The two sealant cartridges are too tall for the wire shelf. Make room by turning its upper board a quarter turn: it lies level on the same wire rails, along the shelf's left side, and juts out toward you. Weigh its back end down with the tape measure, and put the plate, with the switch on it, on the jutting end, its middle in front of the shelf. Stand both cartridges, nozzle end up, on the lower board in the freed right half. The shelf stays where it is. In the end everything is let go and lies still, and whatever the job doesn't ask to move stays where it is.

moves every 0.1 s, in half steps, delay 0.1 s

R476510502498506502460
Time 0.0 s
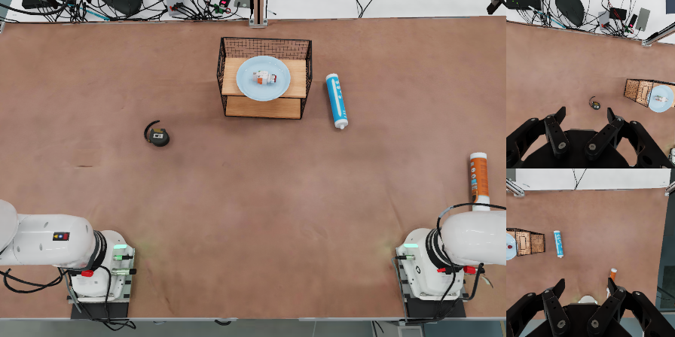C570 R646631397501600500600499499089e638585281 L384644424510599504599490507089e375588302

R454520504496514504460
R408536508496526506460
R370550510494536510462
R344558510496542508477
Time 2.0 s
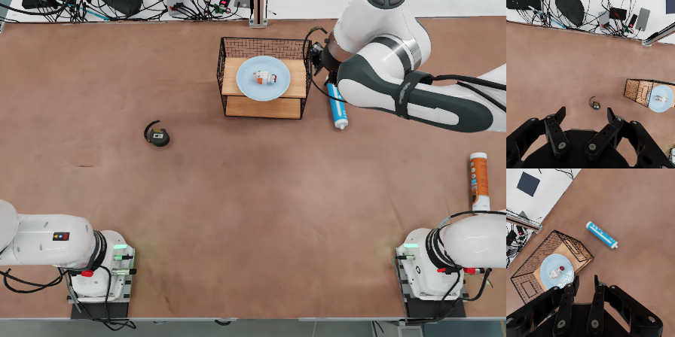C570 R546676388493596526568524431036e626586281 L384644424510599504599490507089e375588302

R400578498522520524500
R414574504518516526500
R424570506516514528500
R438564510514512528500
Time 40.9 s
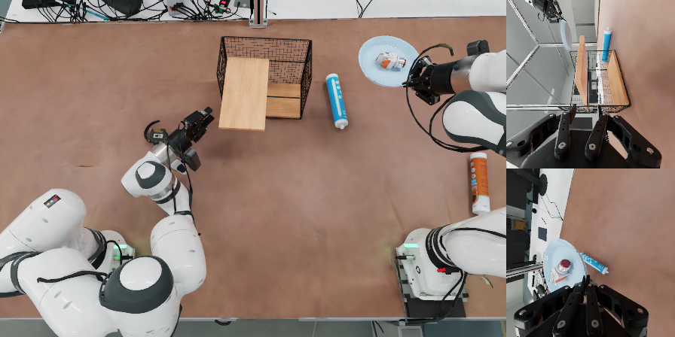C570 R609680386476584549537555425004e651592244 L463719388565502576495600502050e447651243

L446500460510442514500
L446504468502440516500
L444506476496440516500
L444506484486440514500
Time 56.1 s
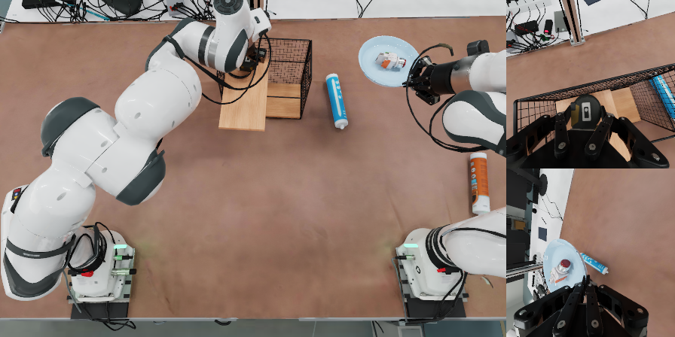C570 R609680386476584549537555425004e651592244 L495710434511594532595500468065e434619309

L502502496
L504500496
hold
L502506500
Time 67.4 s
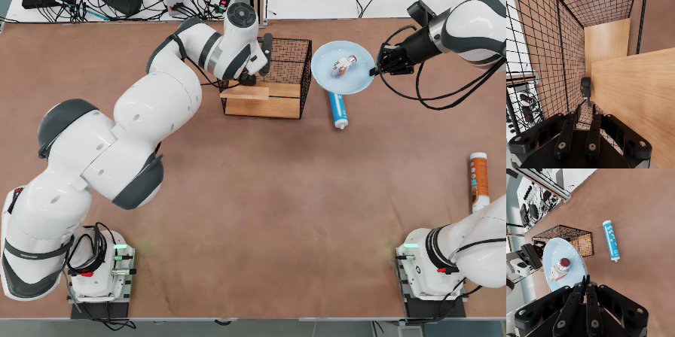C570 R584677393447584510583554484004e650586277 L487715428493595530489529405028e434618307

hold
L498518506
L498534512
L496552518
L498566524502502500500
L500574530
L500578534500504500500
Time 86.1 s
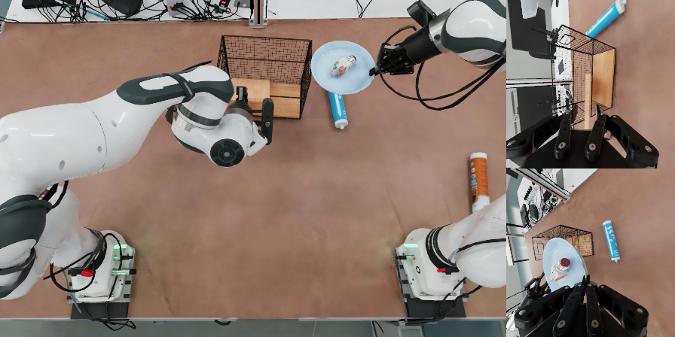C570 R584677393447584510583554484004e651586277 L492698386507565575495576435044e406591284

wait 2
L502510514500498502500
L502522526498498502500
L504532540496498502500
L508542552494500502500
L510542558
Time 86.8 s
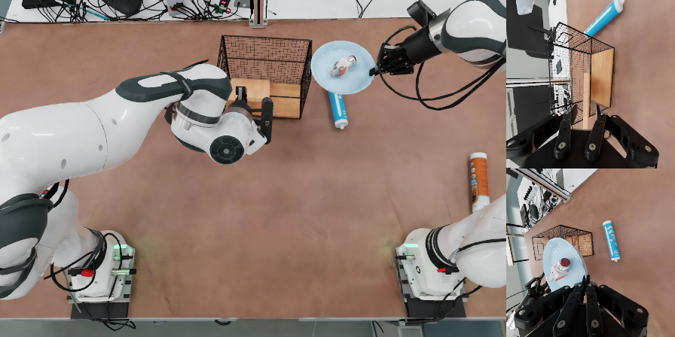C570 R584677393447584510583554484004e651586277 L491700387507568573495574432044e407591284

L514540558
L518536554
L522536548506500500500
L522528540506500500500
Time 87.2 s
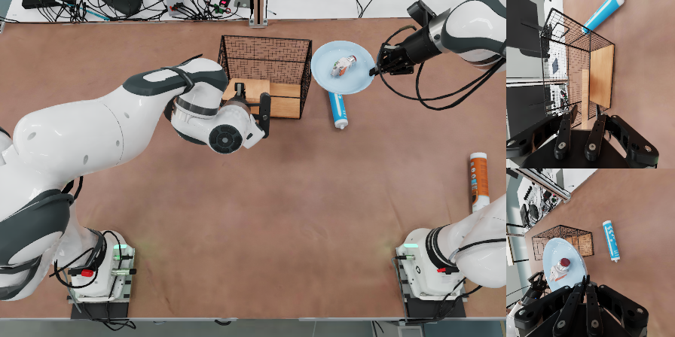C570 R584677393447584510583554484004e651586277 L491705392507570572494572431044e412593285

L520520532
L518514526
L516510522
L514508522
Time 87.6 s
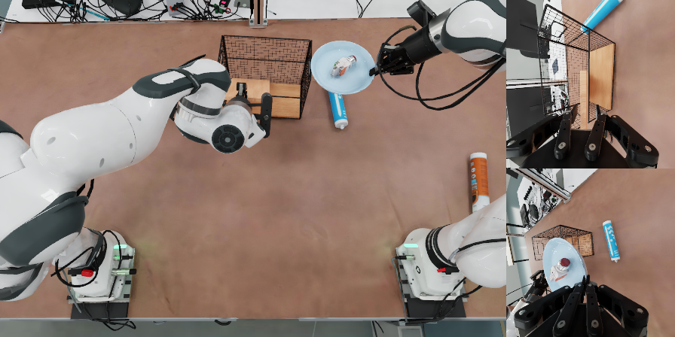C570 R584677393447584510583554484004e651586277 L492707394507569572493572431044e415595285

L514510522
L512510520504498498460
L508510516504498500460
L506508508502498500460
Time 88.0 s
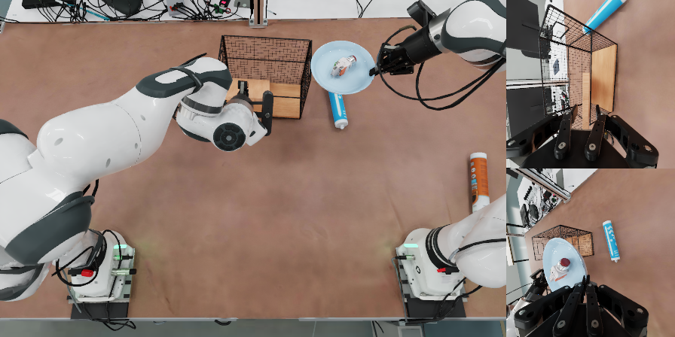C570 R584677393447584510583554484004e651586277 L493707396507568573494573432036e417597285

L502504502502498500472
L500500498500500500487
L496500498500500500487
L494500498498500500487
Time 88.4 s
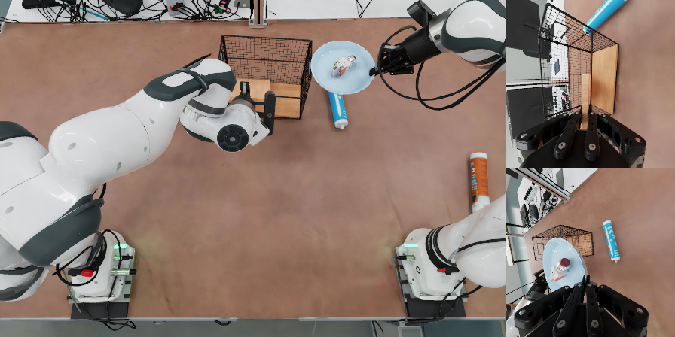C570 R584677393447584510583554484004e651586277 L494708397507567574494574433013e420598285

L494500498
L494500498
L494500498
L494500498
L494500498
L494500498
L494500498
L494500498
L494500498
L494500498
L494500498
L494500498
L494490488500500500490
L492482480502500500490
L490472470506500500490
L490464462508500500490
L488462450516500500490
L486464444522502498490
L484468440528502498490
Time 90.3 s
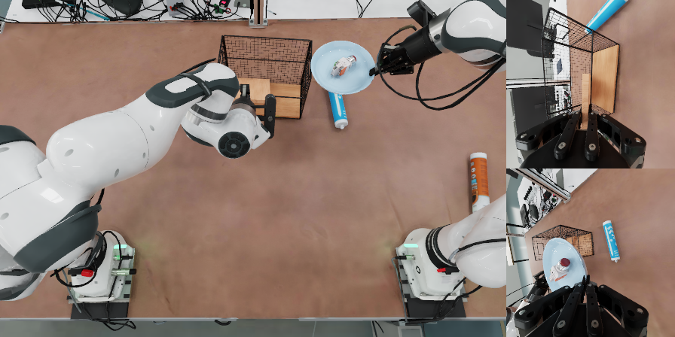C570 R584677393447584510583554484004e651586277 L494706394506564577495577436013e419597282

L482474438532502498490
L482478440534502498490
L482482442536502498490e488494442
L484488446538504498490e502506436
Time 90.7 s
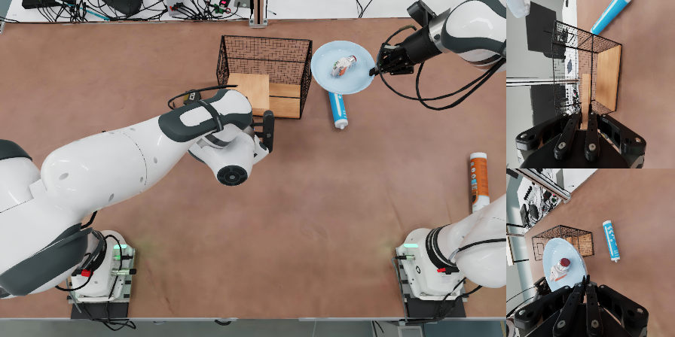C570 R584677393447584510583554484004e651586277 L493705387506552585497586448013e418597276

L486494452540504498490
L488502460542504498490
L490508466546504498490
L494512470546504498490
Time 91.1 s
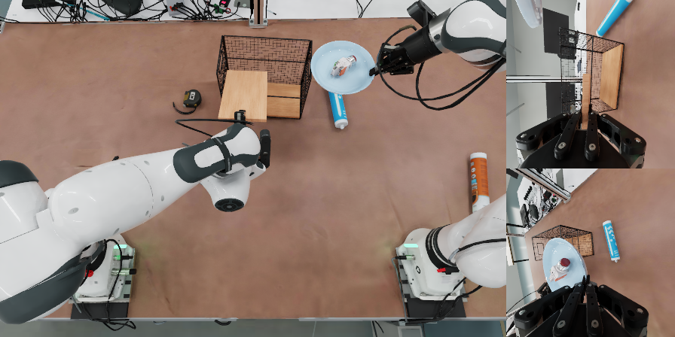C570 R584677393447584510583554484004e651586277 L490706379506538592499592462013e420599267

L498514472548506500490
L500516478548506500490
L502516484548508500490
L504514492544508500490
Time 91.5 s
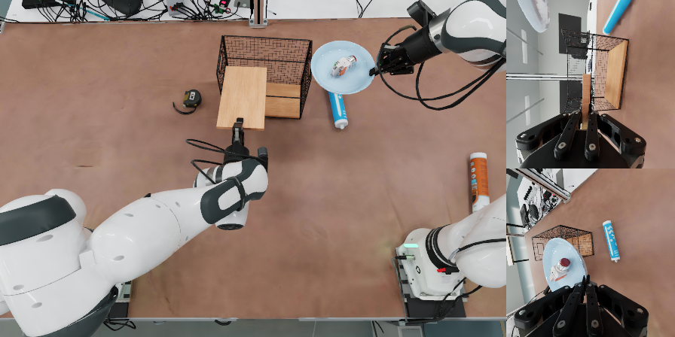C570 R584677393447584510583554484004e651586277 L488711376506520598500598480013e429608258

L508510498540506500490
L512498500530506500490
L512488500520504500490e520548464
L512480500514502500490
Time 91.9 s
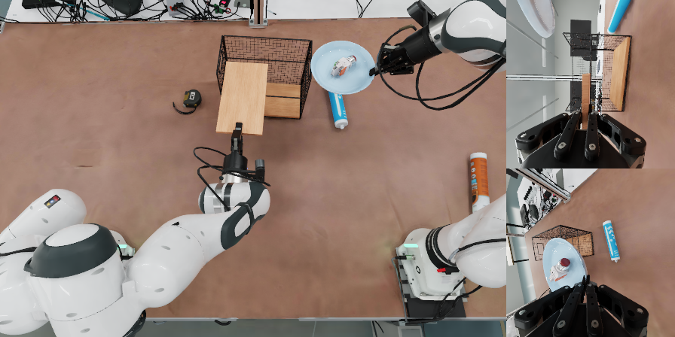C570 R584677393447584510583554484004e651586277 L488716375508505600500600495013e436620250

L510476498508502500490
L510474496506502500490
L508474494506502500490
L508474494506502500490
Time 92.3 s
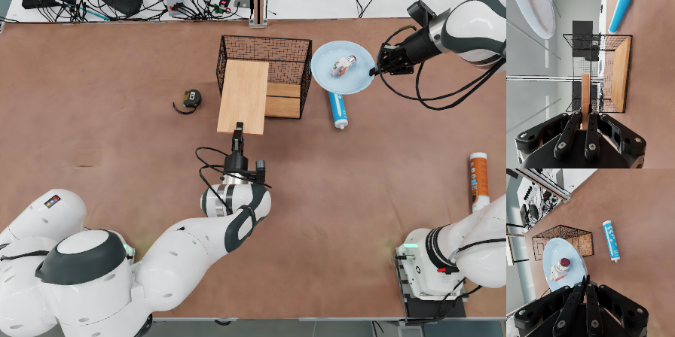C570 R584677393447584510583554484004e651586277 L488716376508503600500600497013e438623249

L506476494
L502482496
L496488500
L492494502
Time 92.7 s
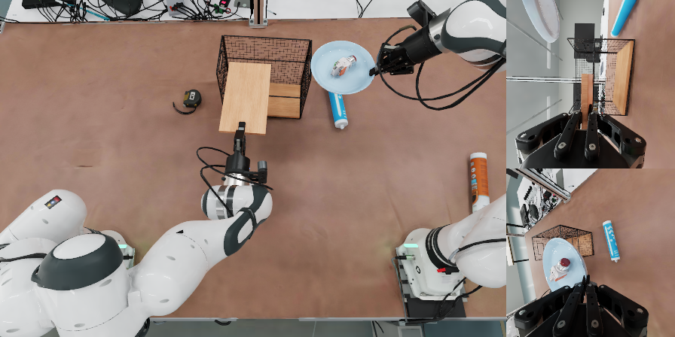C570 R584677393447584510583554484004e651586277 L490714375509501600501600499013e437623248

L490496504
L490498504
L492500502
L496500500
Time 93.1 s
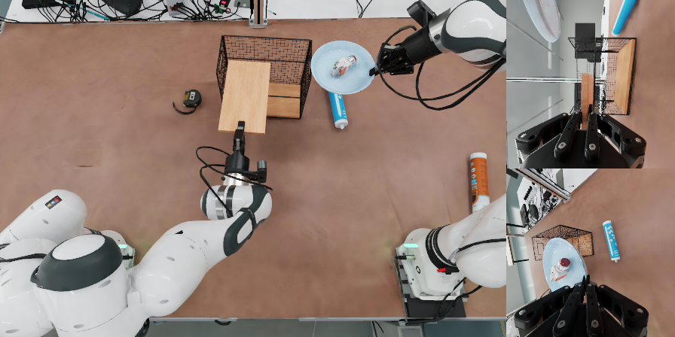C570 R584677393447584510583554484004e651586277 L490713375509500600500600500013e437622247

hold
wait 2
L500502504504500498490
L500502508508500498490
L500504512510500498490
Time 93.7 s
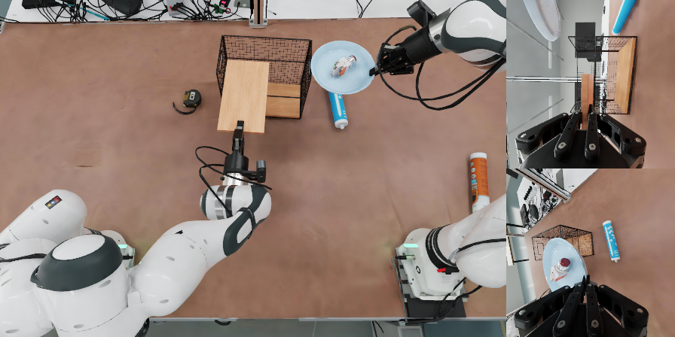C570 R584677393447584510583554484004e651586277 L489713376508500600500600500013e437623247

L502508516510500498490
L506512518506502498490
L510514520504502496490
L512514522
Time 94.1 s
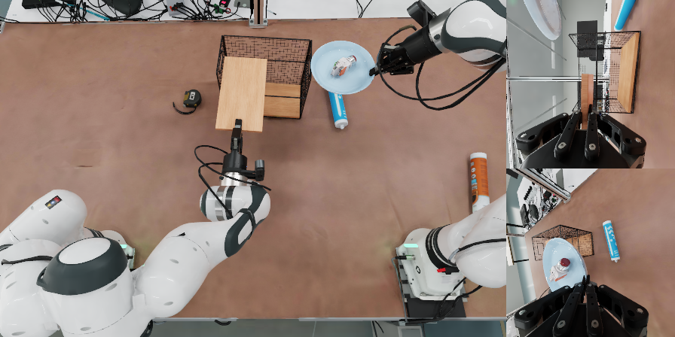C570 R584677393447584510583554484004e651586277 L487712377508496600498600504013e438625246

L514514526
L514514528
L514516528
L514516522
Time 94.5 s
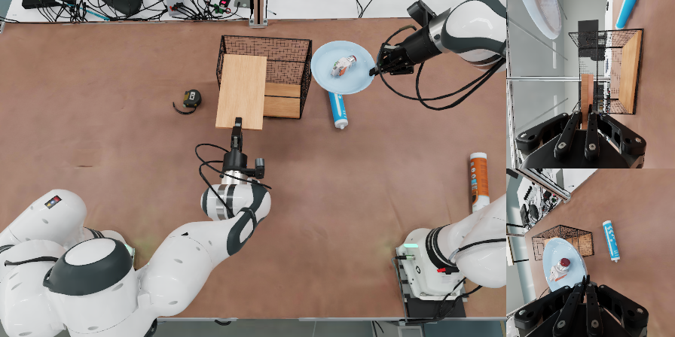C570 R584677393447584510583554484004e651586277 L487712379507494600498600506013e439627247

L514516518498504496490
L514518514498504496490
L512518512498504496490
L512518512498504496490
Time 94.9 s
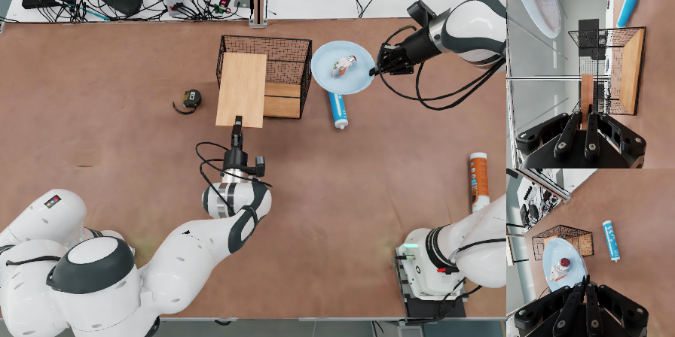C570 R584677393447584510583554484004e651586277 L488712380507494600499600506013e440627247

L514518512496504496490
L512516510
L512510508
L510504506
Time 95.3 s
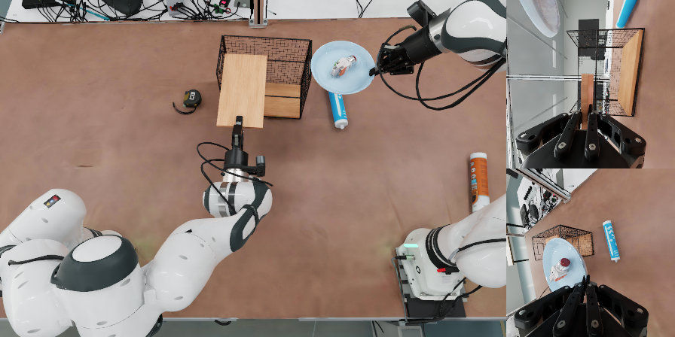C570 R584677393447584510583554484004e651586277 L488714381507495600500600505013e441628248

L506500502
L504498498
L502498496
L500498496
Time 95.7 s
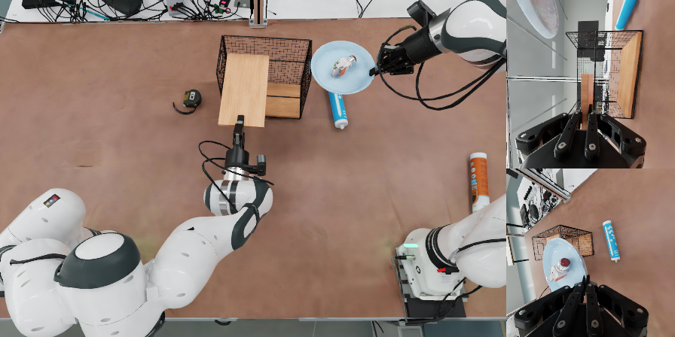C570 R584677393447584510583554484004e651586277 L489715382508495600500600505013e442629249

L500498496
L498496496
L498496496
L498498498
L498500498
L498502498
L498504498
L498506500
L498508500
L498506502
L498506502
L498504504
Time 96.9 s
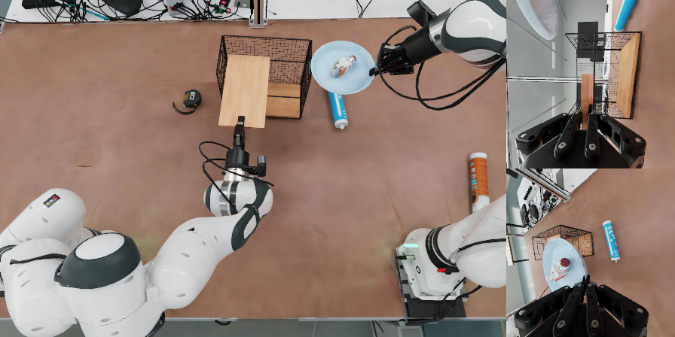C570 R584677393447584510583554484004e651586277 L489715381509496600500600504013e442629249

L498504504
L498504504
L498504504
L498504504
L498504504
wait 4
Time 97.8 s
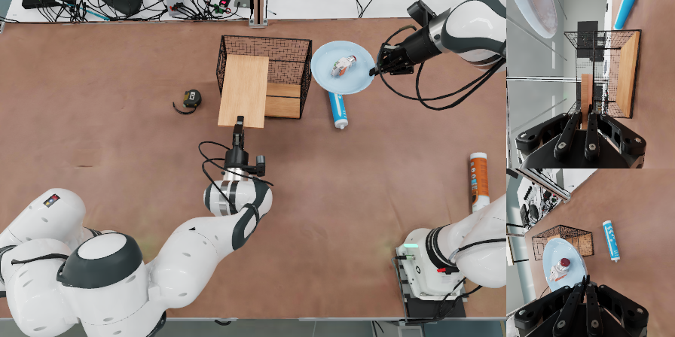C570 R584677393447584510583554484004e651586277 L489716382509495600500600505013e442629249

hold
hold
hold
hold
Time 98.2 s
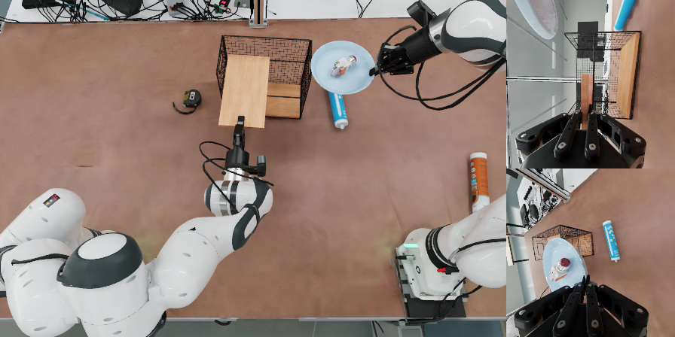C570 R584677393447584510583554484004e651586277 L489716382509495600500600505013e442630249

hold
L498500500500500500537
L498500500500500500537
L500500498500500500537
L498500498500500500527
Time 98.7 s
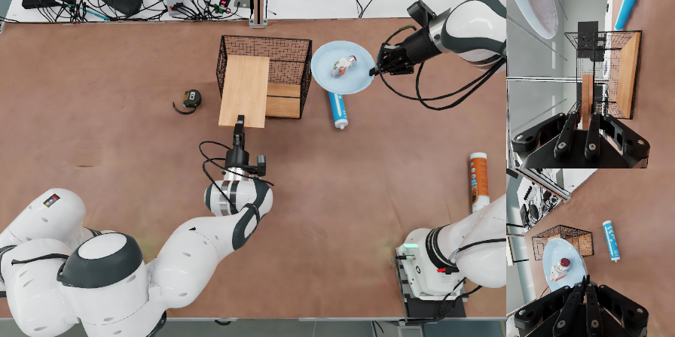C570 R584677393447584510583554484004e651586277 L489715382509495600501600505029e442630249

L498504498500500500515
L498504498
L498504498
L498504498
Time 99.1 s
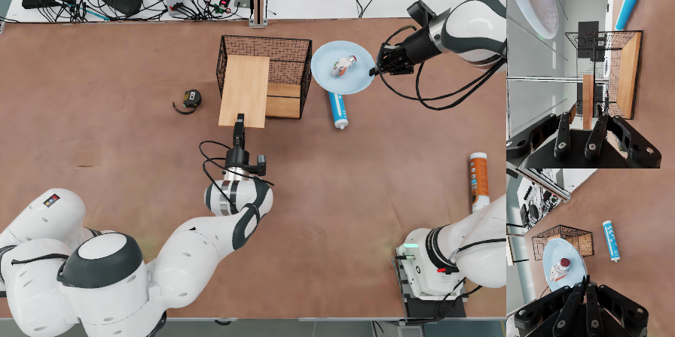C570 R584677393447584510583554484004e651586277 L489715382509495599501600505050e442630249

L498504498
L498504498
L498502496
L500502496
hold
L498502476
L494502456
L492500430
L484498408
L466484406488488496500
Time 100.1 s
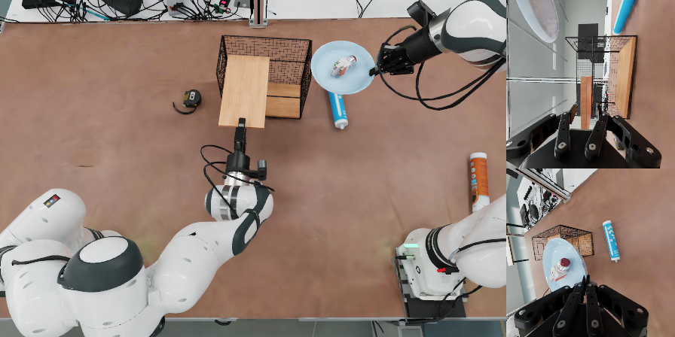C570 R584677393447584510583554484004e651586277 L491717377510494599501600505050e441630247

L450470414474478492500
L432452432458464488500
L420440450446456484500
L408434470436450480500e370308610
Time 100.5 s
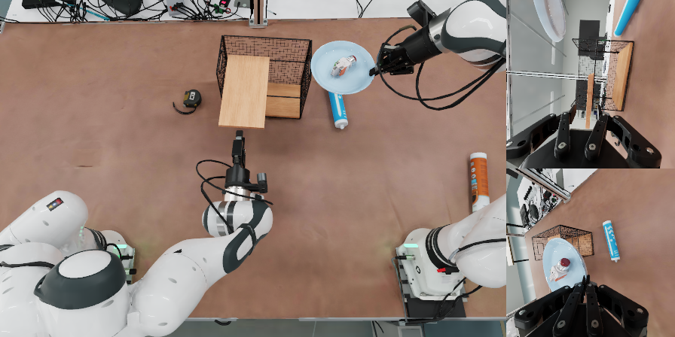C570 R584677393447584510583554484004e651586277 L488714366503499600506600501050e434623243

L400438480432448476500
L394448492430450472500
L396460496430454472500
L398476506430460470539
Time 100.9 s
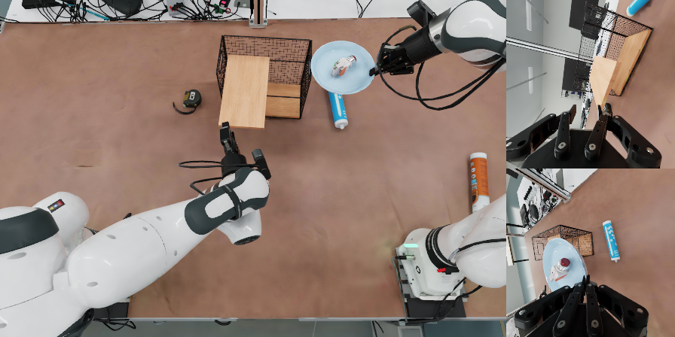C570 R584677393447584510583554484004e651586277 L478702367481524595524595481050e420602256

L402486514430462468539
L406500530430466464539
L410512540430468462527
L414526558430472458514
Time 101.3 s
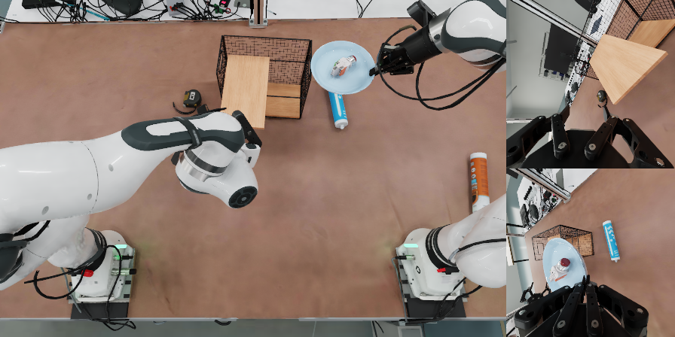C570 R584677393447584510583554484004e651586277 L465696374470550581545582466081e400589279

L420534576430474454500e308516688
L426542594436476452500e330532660
L438550604442478448500
L450564600450480448500
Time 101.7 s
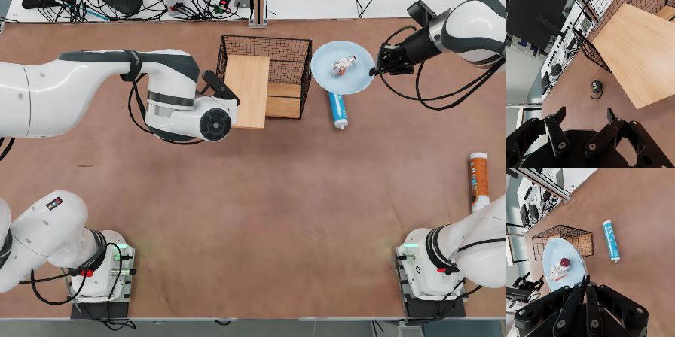C570 R584677393447584510583554484004e651586277 L450699389471575559567560457089e378588302

L458574592456480448500
L468594582464478448500
L480612576470474446500
L494630562476472444500
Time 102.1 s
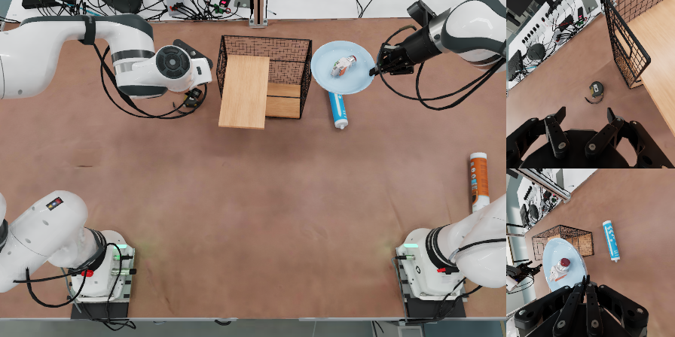C570 R584677393447584510583554484004e651586277 L438709407484589542585534461089e364595316

L506644554482470444500
L522634538488476452500e448594600
L532622524490480458500e462588588
L538582510492490472500
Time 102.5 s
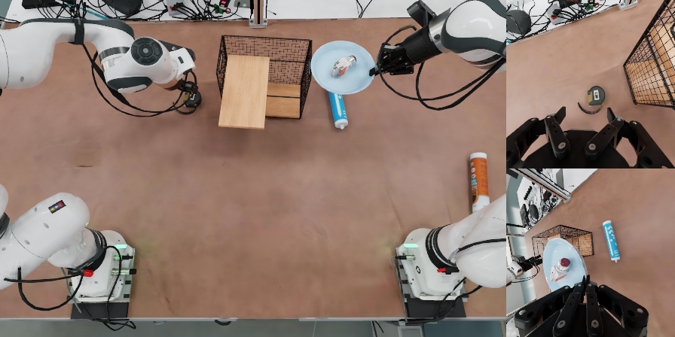C570 R584677393447584510583554484004e651586277 L433726417500594535596510475089e356604327

L538546502496498484500
L534520498498502492500
L530510496500504494500
L526510494500506496500
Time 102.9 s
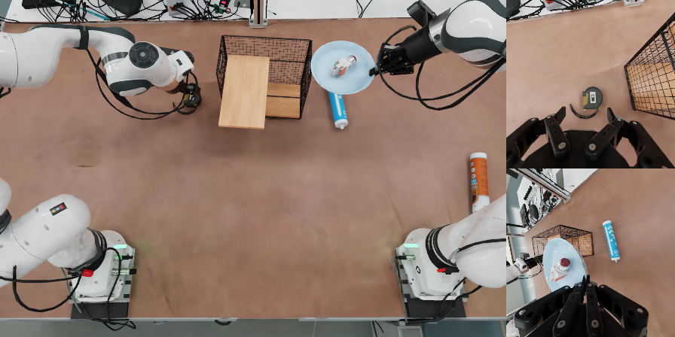C570 R584677393447584510583554484004e651586277 L435733418505594533598502480089e354610333

L522512492500506496500
L518512490498504496500
L514512492
L508510494
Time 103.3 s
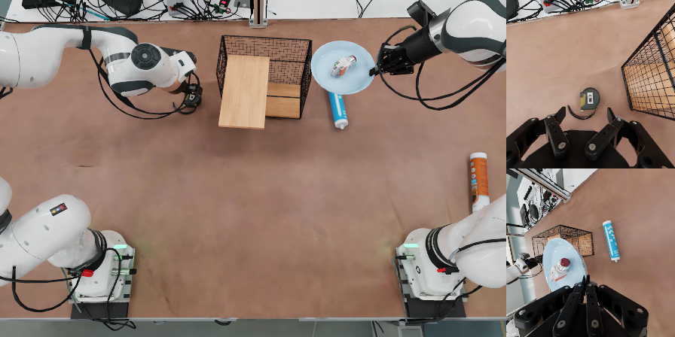C570 R584677393447584510583554484004e651586277 L437733418506594534598501478089e355610333

L504506498
L502502500
hold
L498496504
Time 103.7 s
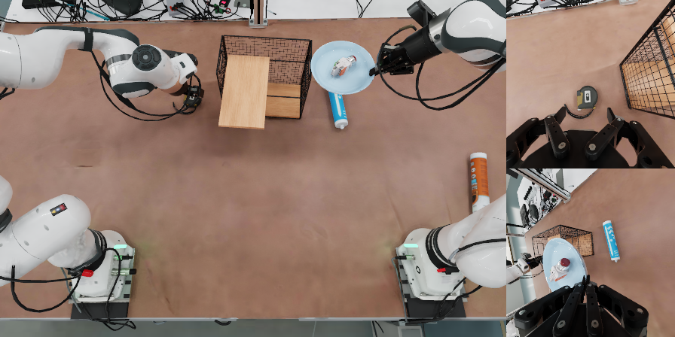C570 R584677393447584510583554484004e651586277 L438735417508594532597500478089e354612335

L496494502
L496496500
L496496498
L496498498
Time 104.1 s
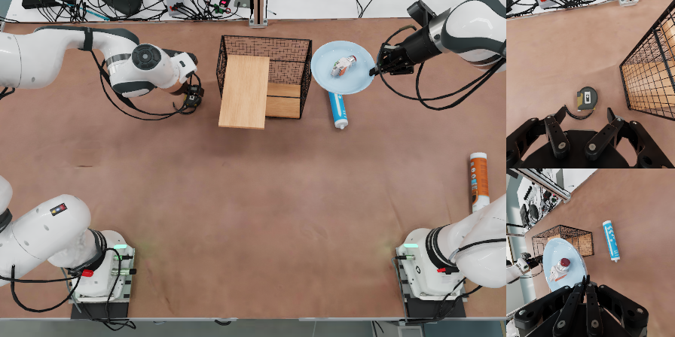C570 R584677393447584510583554484004e651586277 L438735418508594533598499478089e354612335

L496498498
L496498498
L496500498
L498500496
L498500496
L498500496
L498500496
L498502496
L500520506500504502500
L502540516500508502500
L504562524500506502500
L514582530
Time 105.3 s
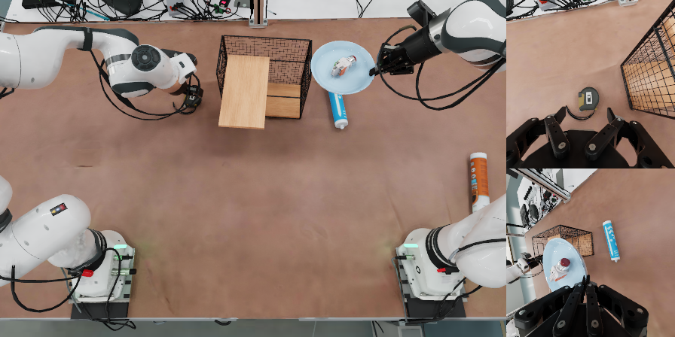C570 R584677393447584510583554484004e651586277 L437736418507594533597501476089e354613335

L524582532
L530578534498500494500
L530568532498498494500
L526560532498498494500
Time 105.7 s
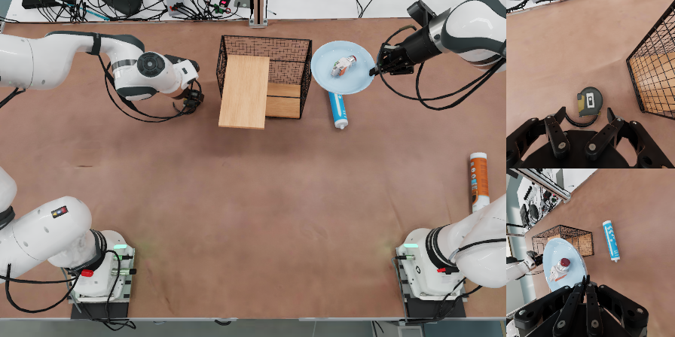C570 R584677393447584510583554484004e651586277 L437746420507594533596502473089e354619340

L522542528500496494500
L520528522500496496500
L518516518
L516510516
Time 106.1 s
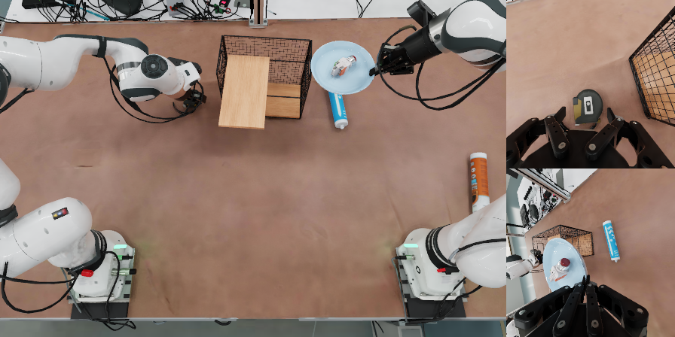C570 R584677393447584510583554484004e651586277 L438751422508595532596501473089e354624344

L514510514
L514510512
L512510510502496498460
L510510506500498498460
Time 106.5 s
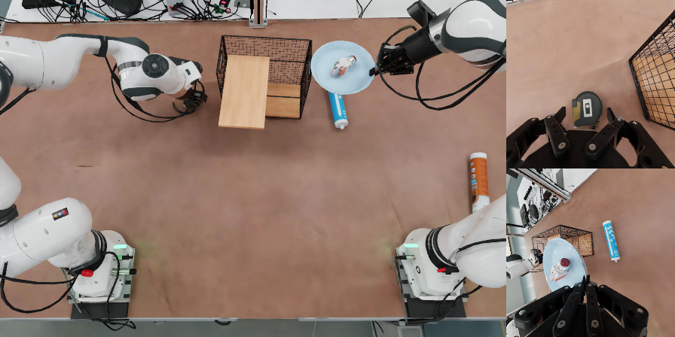C570 R584677393447584510583554484004e651586277 L439751423508594532596501474089e355624345

L506508504500498498460
L500504502500500498460
L498502500500500498460
L498502500500500498460
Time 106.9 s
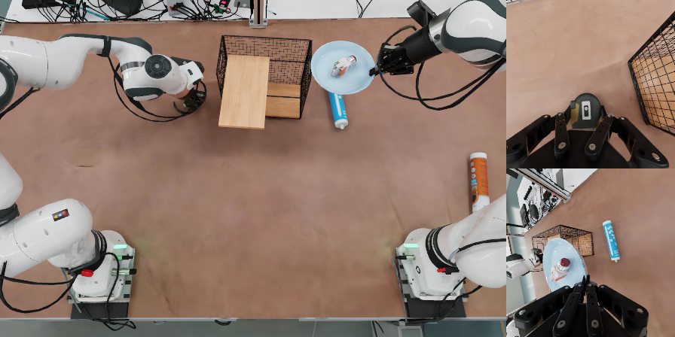C570 R584677393447584510583554484004e651586277 L440752424508594533597500474064e356625345

L498502500500500498460
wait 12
L498478500
L498452500
L496404502502504498490
L494360502502506496490
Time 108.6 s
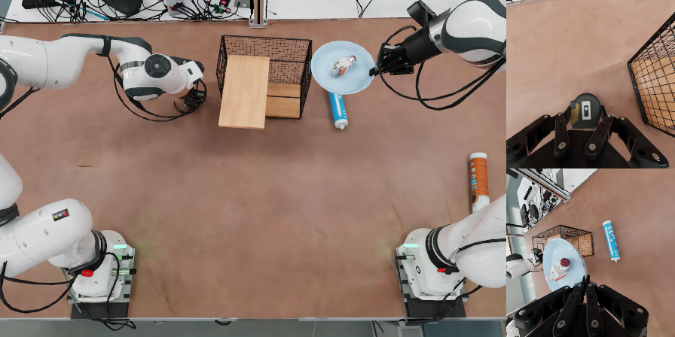C570 R584677393447584510583554484004e651586277 L441750425509594533597499475064e356624345

L484322504504508498490
L470304498506510502490e486380396
L466302490504510508490e496378388
L470310482502510510490
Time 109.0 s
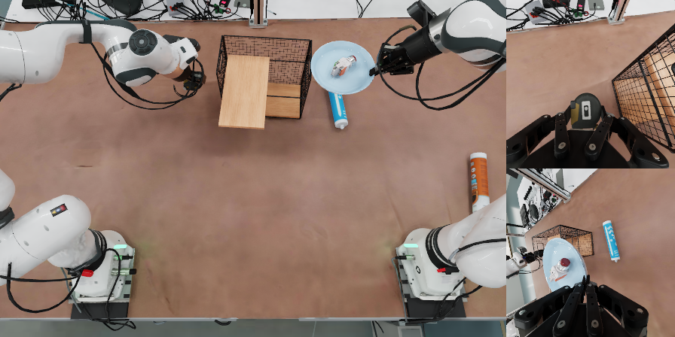C570 R584677393447584510583554484004e651586277 L444727430518592535596492472064e351618339

L488320478500508512490
L506328476498506512490
L534342476494504512490
L556348480492502512490
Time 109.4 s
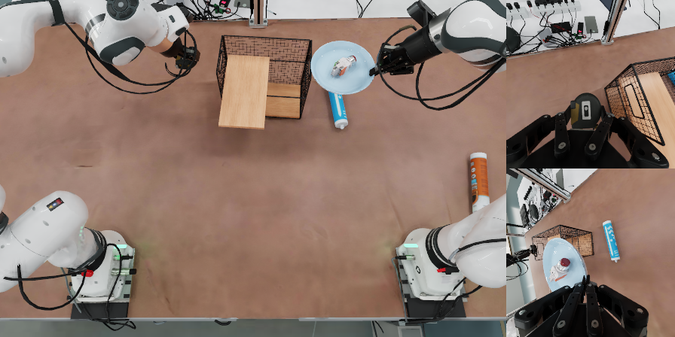C570 R584677393447584510583554484004e651586277 L445700431519591536595493469064e351607328

L590366480492502512490e584460480
L614380476492502510490e602468496
L636408470492504512490
L644428468492504512490
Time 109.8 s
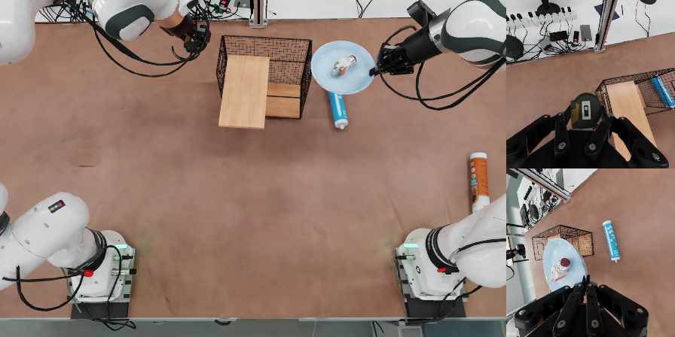C570 R584677393447584510583554484004e651586277 L458681430517593534595493470064e359604328

L640456468494502510490
L632474470494500508490
L618492472494502506490
L608506476494502506490
